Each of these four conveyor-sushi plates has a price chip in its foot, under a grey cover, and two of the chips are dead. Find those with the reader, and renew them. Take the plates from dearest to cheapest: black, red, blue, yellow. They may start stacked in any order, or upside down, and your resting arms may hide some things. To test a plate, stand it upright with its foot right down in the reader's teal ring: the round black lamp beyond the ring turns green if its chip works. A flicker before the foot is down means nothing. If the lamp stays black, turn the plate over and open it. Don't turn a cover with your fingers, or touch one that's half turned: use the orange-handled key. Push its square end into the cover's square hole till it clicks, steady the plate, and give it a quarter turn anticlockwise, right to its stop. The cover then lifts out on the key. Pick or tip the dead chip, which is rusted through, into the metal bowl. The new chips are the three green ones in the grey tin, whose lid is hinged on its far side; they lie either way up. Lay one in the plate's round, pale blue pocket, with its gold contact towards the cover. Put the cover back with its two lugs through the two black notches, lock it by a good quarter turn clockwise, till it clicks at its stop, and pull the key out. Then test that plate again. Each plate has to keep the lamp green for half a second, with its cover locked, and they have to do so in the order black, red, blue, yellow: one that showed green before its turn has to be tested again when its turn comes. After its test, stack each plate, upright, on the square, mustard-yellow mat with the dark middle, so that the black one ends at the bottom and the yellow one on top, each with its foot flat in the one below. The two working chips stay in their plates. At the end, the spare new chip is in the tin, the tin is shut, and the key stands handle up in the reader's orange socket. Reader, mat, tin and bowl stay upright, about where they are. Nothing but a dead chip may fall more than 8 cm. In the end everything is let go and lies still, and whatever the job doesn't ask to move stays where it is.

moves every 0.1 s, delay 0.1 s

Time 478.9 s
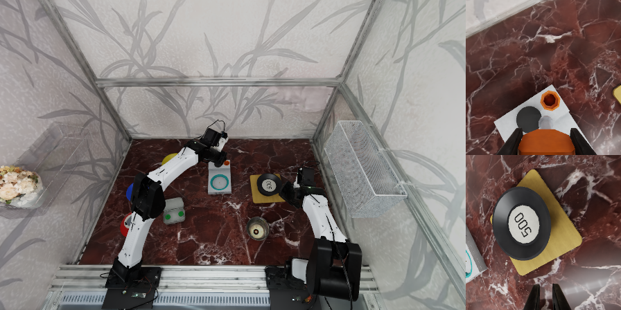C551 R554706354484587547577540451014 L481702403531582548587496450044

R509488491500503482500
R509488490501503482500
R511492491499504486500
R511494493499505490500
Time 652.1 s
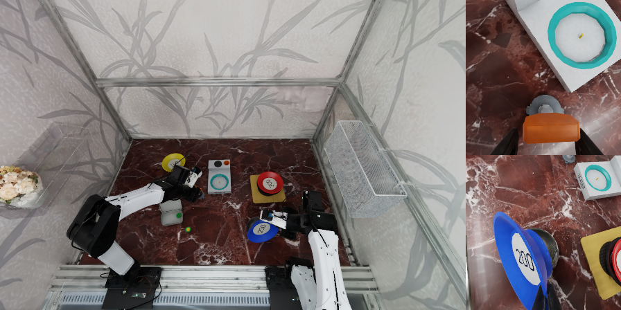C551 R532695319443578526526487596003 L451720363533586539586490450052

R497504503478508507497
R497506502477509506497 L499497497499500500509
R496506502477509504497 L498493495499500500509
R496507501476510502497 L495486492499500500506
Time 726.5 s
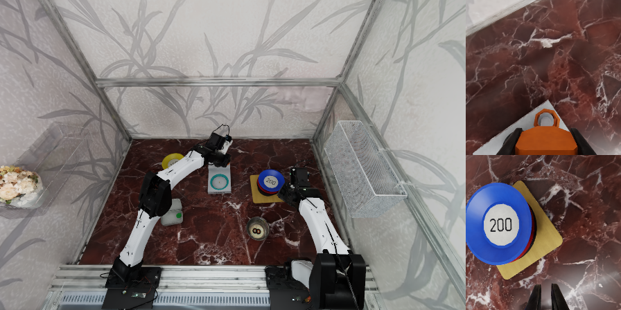C551 R556703352501588547581527448012 L486712408533580550585497448044

L501517499
L501517499
L501517499
L501517499
L501517499
L501517499
L501510499
L501503499
L501497499497500502490
L501490499497500503490
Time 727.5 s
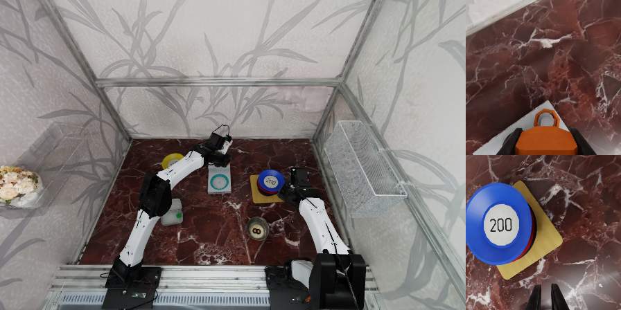C551 R556703352501588547581527448012 L486711408533581549585498448044

L501486499497500502490
L498488496496500503490
L491497490495500503490
L486504486495500504490
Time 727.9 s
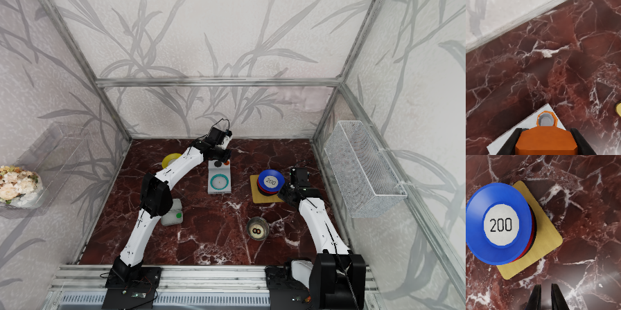C551 R556703352501588547581527448012 L487703409533579551585498448044

L485508486495500503490
L486494489
L489480492
L491480494
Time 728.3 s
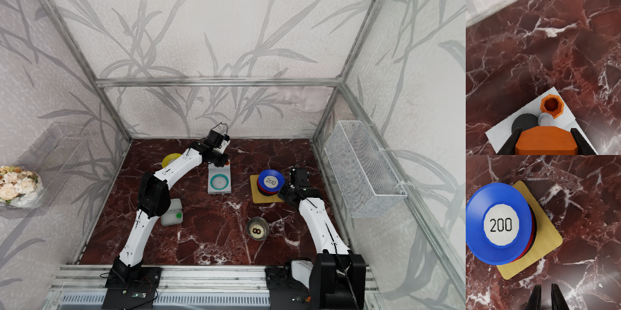C551 R556703352501588547581527448012 L481709404529584545586498449044

L492479496503501499490
L493481498503501499490
L499483497503501499490
L505484495503501498490
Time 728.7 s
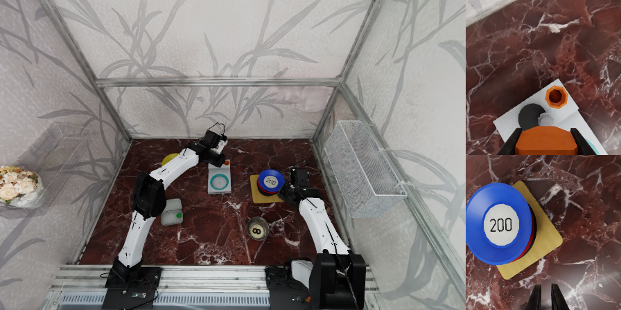C551 R556703352501588547581527448012 L479708403529584545586498449044

L509484495503501498490
L509483496503501498490
L507483497503501498490
L507483497503501498490
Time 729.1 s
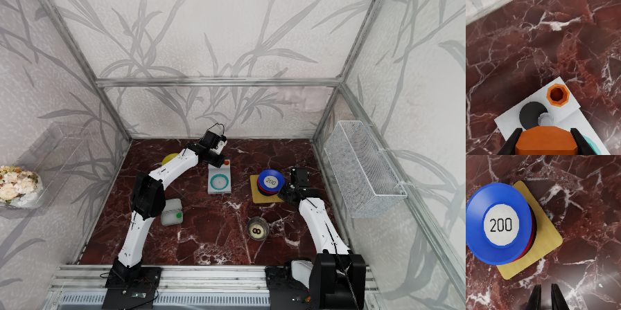C551 R556703352501588547581527448012 L479708403529584545586498449044

L507483497503501498490
L507483497503501498490
L507483497503501498490
L506484497503501498490
L504489498
L501496500
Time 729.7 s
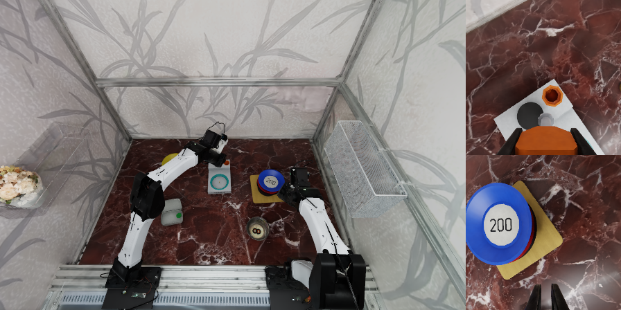C551 R556703352501588547581527448012 L481703402531582548585498448044

L499503501
L498506500
L499506500
L499505500
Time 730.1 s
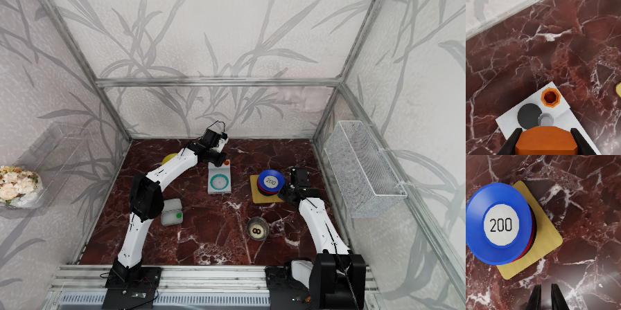C551 R556703352501588547581527448012 L481703402531582548585498448044

L499504500
L499504500
L500504500
L500504500
L500503500
L500503500
L500503500
L500503500
L500503500
L500503500
L500503500
L500503500
L505505505
L510508510
L513509514
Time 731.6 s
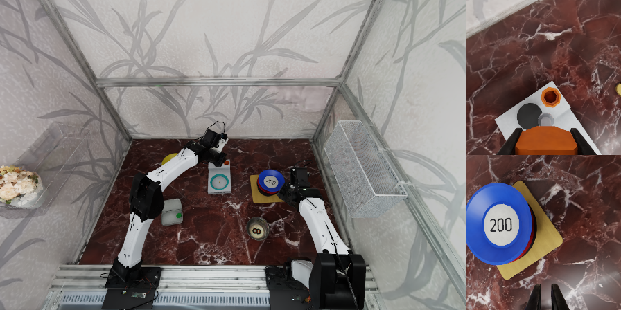C551 R556703352501588547581527448012 L482704405531582548586498448044

L514509514
L512508509
L510507505
L506508500
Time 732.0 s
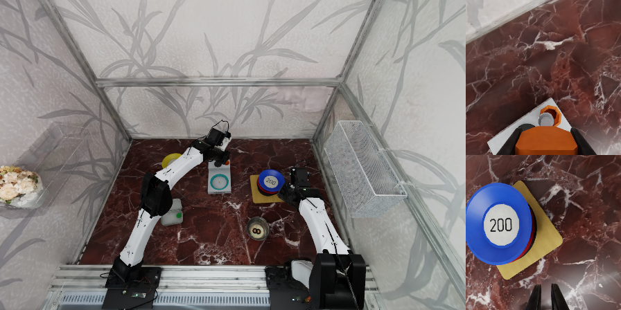C551 R556703352501588547581527448012 L486708408531582548586498448044

L503507498
L502505498
L502503498
L502505498
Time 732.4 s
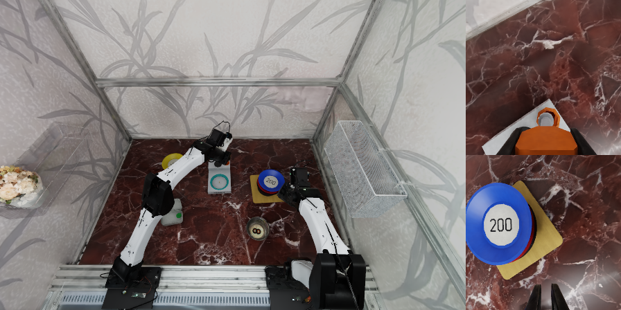C551 R556703352501588547581527448012 L486708408531582548586498448044

L502507498
L502509498
L502508499
L502505500
L502504500
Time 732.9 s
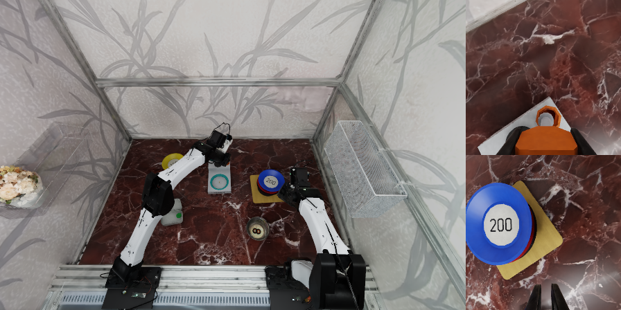C551 R556703352501588547581527448012 L486711408530583547586498448044

L501504499
L500504498
L499502498
L499499499
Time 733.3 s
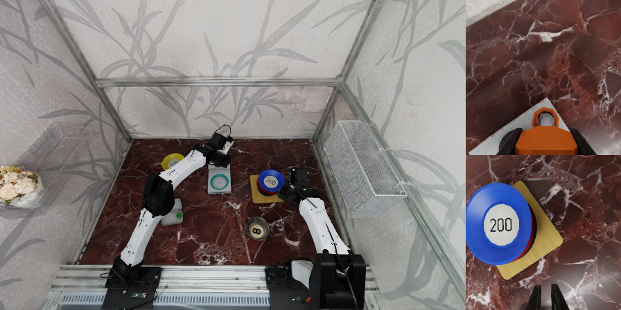C551 R556703352501588547581527448012 L486714407530583547585498448044

L499498499
L499497499
L499496499
L499497499
